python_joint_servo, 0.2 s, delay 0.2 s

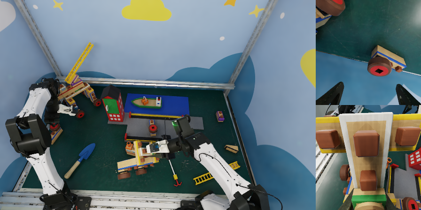R joints 28 70 53 -42 -47 -72, 192 -67 187, -2 81 -58, 92 24 30, 31. L joints 16 120 108 -73 -16 91, 391 472 117, -1 30 -95, -96 -27 -8, 80. Camera -115 -76 901, 62 -1 -78, 3 -100 3
right.servo_j([0.487, 1.219, 0.927, -0.729, -0.828, -1.254])
right.gripper.move(0.031)
left.servo_j([0.276, 2.087, 1.878, -1.279, -0.288, 1.591])
left.gripper.move(0.080)

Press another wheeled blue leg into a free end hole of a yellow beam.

right.servo_j([0.630, 1.217, 0.854, -0.495, -0.786, -1.407])
right.gripper.move(0.000)
left.servo_j([0.263, 2.121, 1.872, -1.330, -0.347, 1.593])
left.gripper.move(0.081)
